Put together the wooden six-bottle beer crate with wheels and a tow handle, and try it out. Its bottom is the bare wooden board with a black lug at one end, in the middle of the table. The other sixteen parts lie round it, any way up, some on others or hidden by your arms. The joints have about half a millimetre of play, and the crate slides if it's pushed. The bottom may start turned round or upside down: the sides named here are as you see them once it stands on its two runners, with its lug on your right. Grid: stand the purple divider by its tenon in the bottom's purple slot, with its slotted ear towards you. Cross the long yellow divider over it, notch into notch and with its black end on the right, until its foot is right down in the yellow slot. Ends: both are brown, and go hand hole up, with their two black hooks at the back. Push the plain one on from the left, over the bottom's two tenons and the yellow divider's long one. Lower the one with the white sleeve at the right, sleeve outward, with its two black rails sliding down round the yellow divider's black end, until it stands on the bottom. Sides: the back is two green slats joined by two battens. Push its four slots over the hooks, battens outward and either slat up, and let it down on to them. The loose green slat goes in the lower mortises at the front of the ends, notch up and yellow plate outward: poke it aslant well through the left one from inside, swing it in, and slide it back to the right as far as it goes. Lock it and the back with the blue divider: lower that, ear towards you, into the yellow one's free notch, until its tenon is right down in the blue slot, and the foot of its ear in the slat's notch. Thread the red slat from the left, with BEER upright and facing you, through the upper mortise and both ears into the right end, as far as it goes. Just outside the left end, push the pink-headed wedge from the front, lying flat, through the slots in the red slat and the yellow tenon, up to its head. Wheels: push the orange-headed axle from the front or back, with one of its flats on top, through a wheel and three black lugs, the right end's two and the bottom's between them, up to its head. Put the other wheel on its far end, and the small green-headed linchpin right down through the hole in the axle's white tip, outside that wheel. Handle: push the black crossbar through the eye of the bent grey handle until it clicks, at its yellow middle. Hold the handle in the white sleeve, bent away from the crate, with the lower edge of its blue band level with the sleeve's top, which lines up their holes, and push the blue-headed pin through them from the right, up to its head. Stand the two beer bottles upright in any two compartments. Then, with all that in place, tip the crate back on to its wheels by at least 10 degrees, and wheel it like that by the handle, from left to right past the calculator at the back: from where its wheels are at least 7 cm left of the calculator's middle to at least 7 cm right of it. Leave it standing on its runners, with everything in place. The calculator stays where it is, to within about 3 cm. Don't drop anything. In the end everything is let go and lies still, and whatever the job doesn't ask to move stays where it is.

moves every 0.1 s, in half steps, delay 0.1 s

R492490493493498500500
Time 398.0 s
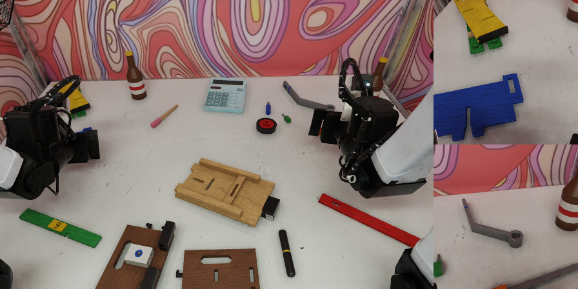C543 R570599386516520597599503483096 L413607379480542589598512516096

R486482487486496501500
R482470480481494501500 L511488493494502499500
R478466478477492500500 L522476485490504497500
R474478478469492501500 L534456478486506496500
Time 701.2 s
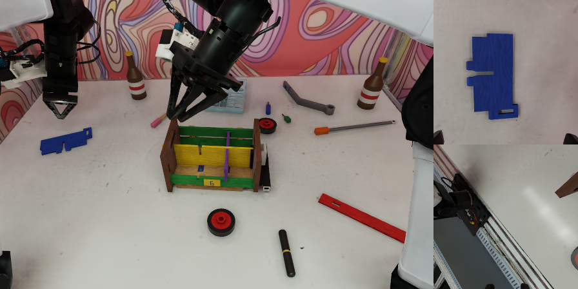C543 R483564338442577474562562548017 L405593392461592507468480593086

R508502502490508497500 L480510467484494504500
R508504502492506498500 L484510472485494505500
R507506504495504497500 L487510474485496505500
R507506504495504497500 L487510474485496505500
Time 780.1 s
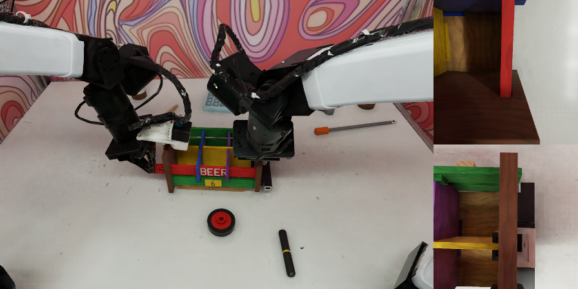C543 R519600353503587549600500494010 L466605349524597498493499400006

L506502497
L505502499
L505502499
L505502499
L505502499
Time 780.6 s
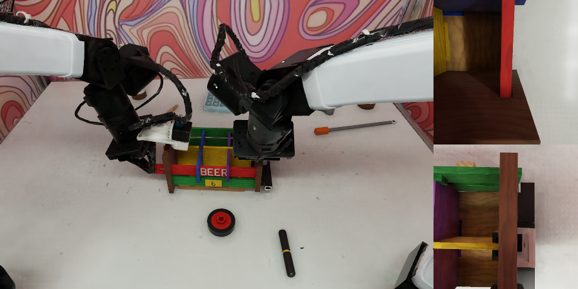C543 R519600353503587549600500494010 L466605349524597497494499400006

L505500499
L505502499
L504502500
L504502500
L504502500
L504502500
L504502500
L504500500
L504502500
R499500502502502501540 L504500500500500500533
R499500502502502501540 L504502500500500500533
R501500503503500499534 L502500501500500500523
R503500502502500497508 L487500506
R505500503 L485500505
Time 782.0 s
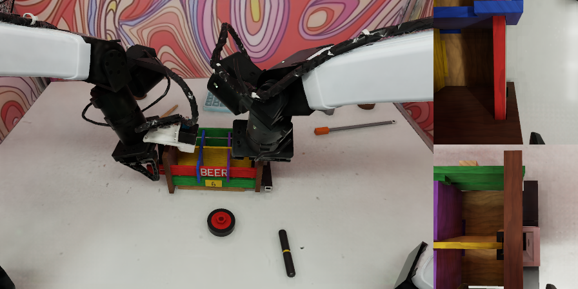C543 R519600353502588548600502492053 L469605348525597497491500400037

R505500503 L486500504
R505500503 L489500503
R505500503 L493500500
R505500503 L494500499
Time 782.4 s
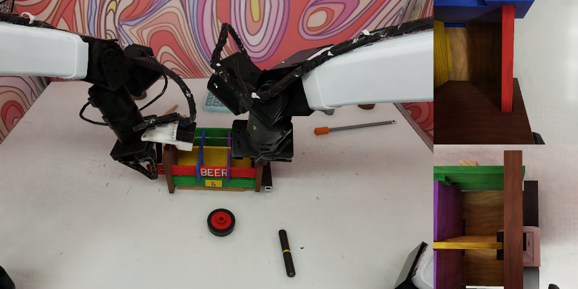C543 R519600353502588548600502492055 L468605349525597498493500400037

R505500503 L495500497
R503500502 L488488500
L480476502499498502500
L480462502
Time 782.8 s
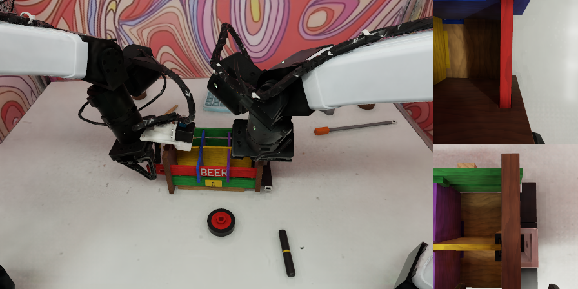C543 R519600353503587549600501492055 L467605349524597497494499400037

L481454501
L485458505502496501500
L485462514502490501500
L485470526502482501500
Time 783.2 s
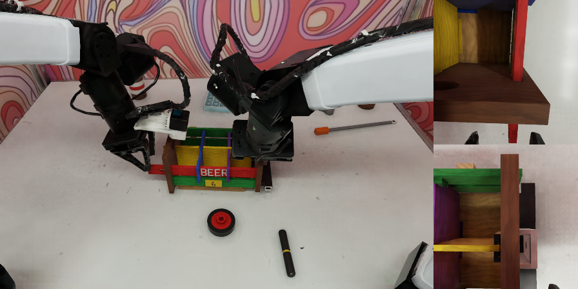C543 R519600353503587549600501492055 L465600351524597497497498400037

L484478535502476501500
L485490538501472503500
L486500540498470503500
L484504551497462505500
